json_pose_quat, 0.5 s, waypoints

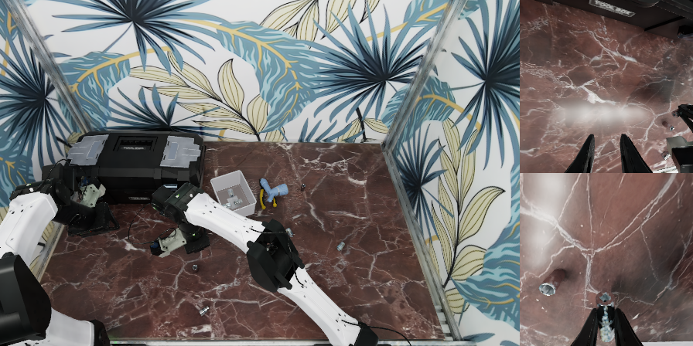R 285 109 43, 2 1 -100, 91 40 2, 17. L 297 333 129, 24 -27 -93, 11 -95 30, 27. Camera -108 -61 880, 62 -1 -78, 0 -100 1
{"right": {"position": [0.285, 0.109, 0.043], "rotation": [0.005, 0.546, 0.838, 0.011], "gripper": 0.017}, "left": {"position": [0.297, 0.333, 0.129], "rotation": [0.144, 0.980, 0.072, 0.113], "gripper": 0.027}}

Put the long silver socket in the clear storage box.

{"right": {"position": [0.354, 0.067, 0.112], "rotation": [0.010, 0.560, 0.823, 0.091], "gripper": 0.009}, "left": {"position": [0.297, 0.333, 0.130], "gripper": 0.026}}
